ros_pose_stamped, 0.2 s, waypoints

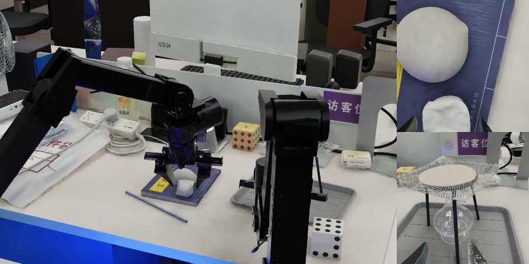R 377 -215 113, 99 5 -14, 5 -100 -2, 35. L 410 29 38, 32 9 -94, 23 -97 -1, 51. Camera -749 -468 699, 85 34 -39, 37 -93 0
right_pose: {position: {x: 0.3774, y: -0.2150, z: 0.1129}, orientation: {x: -0.754, y: -0.013, z: -0.657, w: 0.022}}
right_gripper: {position: 0.0349}
left_pose: {position: {x: 0.4103, y: 0.0290, z: 0.0378}, orientation: {x: -0.979, y: -0.115, z: -0.165, w: 0.026}}
left_gripper: {position: 0.0510}

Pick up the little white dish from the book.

right_pose: {position: {x: 0.3775, y: -0.2151, z: 0.1129}, orientation: {x: -0.753, y: -0.013, z: -0.657, w: 0.023}}
right_gripper: {position: 0.0360}
left_pose: {position: {x: 0.4165, y: 0.0357, z: 0.0622}, orientation: {x: -0.978, y: -0.099, z: -0.182, w: 0.020}}
left_gripper: {position: 0.0524}
